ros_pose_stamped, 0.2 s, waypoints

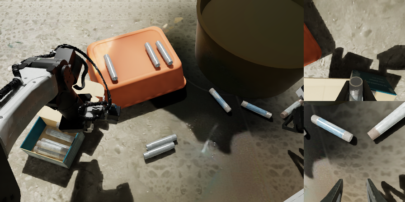R 296 -423 72, 23 21 -95, -8 -97 -24, 38. L 288 171 104, -2 -17 -99, -100 5 1, 20. Camera 0 4 720, 51 -2 -86, -1 -100 1
right_pose: {position: {x: 0.2960, y: -0.4235, z: 0.0718}, orientation: {x: -0.986, y: 0.055, z: -0.109, w: 0.115}}
right_gripper: {position: 0.0379}
left_pose: {position: {x: 0.2878, y: 0.1714, z: 0.1038}, orientation: {x: 0.685, y: -0.723, z: 0.055, w: 0.064}}
left_gripper: {position: 0.0202}

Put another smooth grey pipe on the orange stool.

right_pose: {position: {x: 0.2757, y: -0.3965, z: 0.0850}, orientation: {x: -0.988, y: -0.009, z: -0.089, w: 0.125}}
right_gripper: {position: 0.0388}
left_pose: {position: {x: 0.2768, y: 0.2105, z: 0.1187}, orientation: {x: 0.641, y: -0.762, z: 0.055, w: 0.077}}
left_gripper: {position: 0.0000}
